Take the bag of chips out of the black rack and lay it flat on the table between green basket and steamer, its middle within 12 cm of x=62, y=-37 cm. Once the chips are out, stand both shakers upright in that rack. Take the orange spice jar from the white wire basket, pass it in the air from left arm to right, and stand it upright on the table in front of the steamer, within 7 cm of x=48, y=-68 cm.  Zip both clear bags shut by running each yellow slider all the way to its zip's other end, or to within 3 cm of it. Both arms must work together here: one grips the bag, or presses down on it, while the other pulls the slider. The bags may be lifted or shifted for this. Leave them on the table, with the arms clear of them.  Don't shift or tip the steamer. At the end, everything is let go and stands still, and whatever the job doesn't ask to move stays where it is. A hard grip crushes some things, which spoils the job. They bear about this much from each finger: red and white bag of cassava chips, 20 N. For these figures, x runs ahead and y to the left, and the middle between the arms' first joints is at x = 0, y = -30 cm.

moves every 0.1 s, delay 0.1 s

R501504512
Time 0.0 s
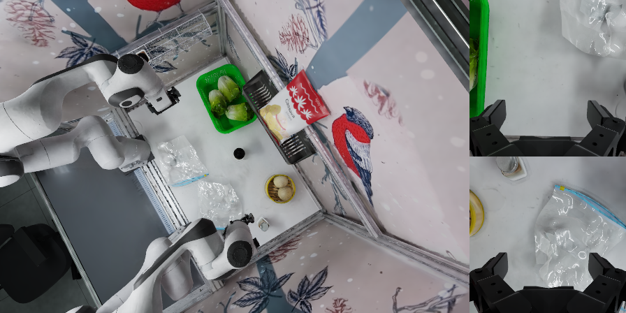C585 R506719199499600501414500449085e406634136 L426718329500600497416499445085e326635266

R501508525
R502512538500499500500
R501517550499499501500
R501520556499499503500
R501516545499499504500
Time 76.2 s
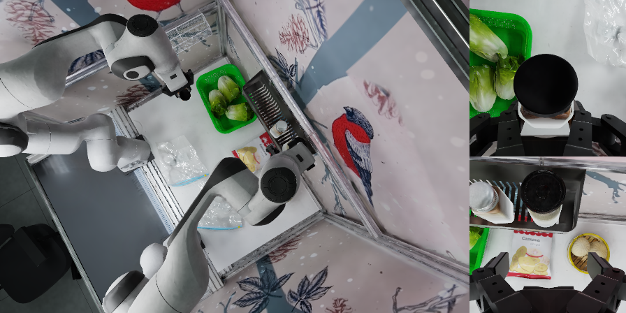C585 R544674263525595521557503418082e447628164 L449693335504600493414500448041e338629288

R476514485501517512500
R478513488502519513500
R479512492502520514494
R479512495503521515494
R479512498504521516494 L508506491499500499490
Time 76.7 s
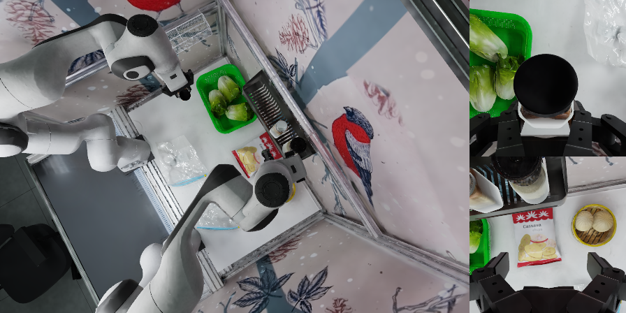C585 R537679257518597516534509406076e444627160 L449693335504600493414500448041e338628288

R480511499505522516500 L517511481497500498490
R482510500505519515500 L525518471496500497490
R485508500505517514500 L531523466496499497490
R486507499505516514500 L533526464496499497490
R489504500504512511500 L526521472498498498490
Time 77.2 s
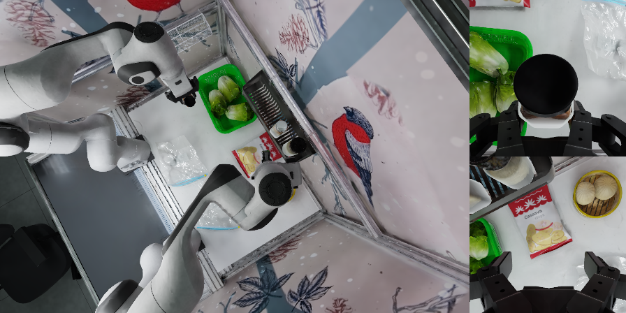C585 R532683257509598515508515401076e444627160 L456697326507599486414499450041e341628288

R490504500504511511500 L526520473498498498490
R489504501504512511500 L527519472497497497490
R488504501505513512500 L529521468496497497490
R489503501504510511500 L524519473497498497490
R489503501504511511500 L525520472498498498490
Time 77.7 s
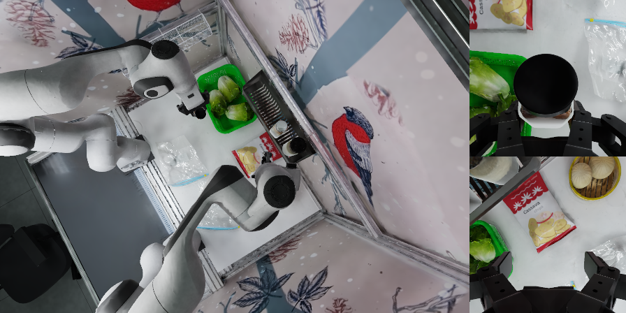C585 R530686256503599516491516402076e444627159 L466703315510598481414499450041e346627289

R489504501505512511500 L527520470497498497490
R488504501505513512500 L530521466497497497490
R490503501505511511500 L524519472497497497490
R490503501505511511494 L525520472497497497490
R489503501505512511494 L526520471497498497490
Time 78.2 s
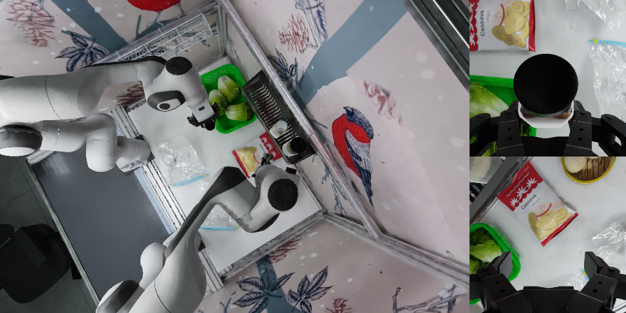C585 R528688256498598518475517405076e444627159 L475709304513596476414499450041e353627289

R488503501505513512494 L528521468497498497490
R489502501504511511500 L524518473497498498490
R489502501505511511500 L525520471497498498490
R489502501505512511500 L527520471497497497490
R489502501505513512500 L531520468496498496490
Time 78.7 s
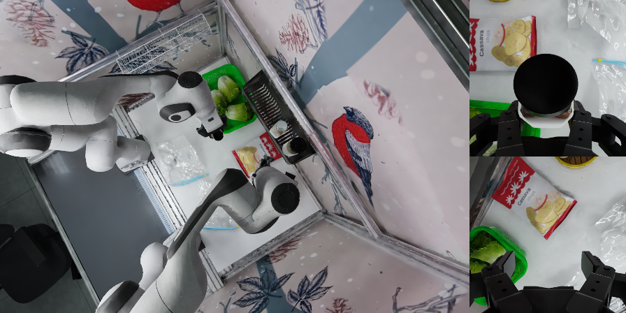C585 R525691255492598521459516410070e444627158 L484716294516594471414499449041e360626289

R491501501505511510500 L526516473497498497490
R491501502505511510500 L527517472497499497490
R490501502506512511500 L529517471497499497490
R490502503506514511500 L533518468497499496490
R492501502506511510500 L528515474498500497490
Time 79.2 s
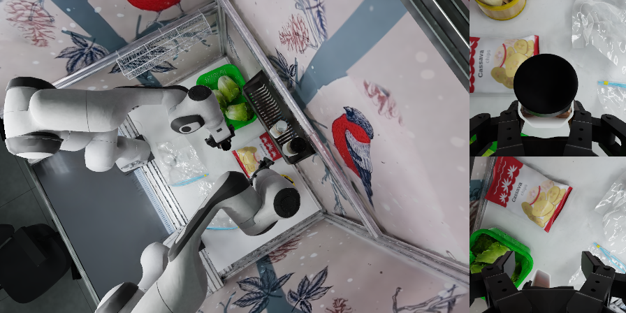C585 R522693255486596523445512418070e443627157 L492722283519592466415499448041e368627287

R492502503506513510500 L529517474498500497490
R491503503506515511500 L530517473497500496490
R492503504506515510500 L528515475497500496490
R490505504507517512500 L527516475497501496490
R489507505507519513500 L527516475497501496490
